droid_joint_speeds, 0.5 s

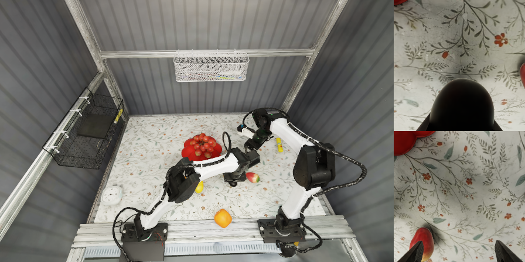R joints 8 104 87 -64 -5 -36, 363 -230 126, 12 13 -98, 71 -70 0, 78. L joints -65 131 112 -65 -7 -63, 219 -113 60, 15 -4 -99, -2 -100 4, 44. Camera -131 68 860, 65 -1 -76, -3 -100 -1

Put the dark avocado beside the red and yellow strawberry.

[0.00, 0.00, 0.00, 0.00, 0.00, 0.00, 0.18, 0.00, 0.03, -0.03, 0.05, -0.01, 0.01, 0.27]
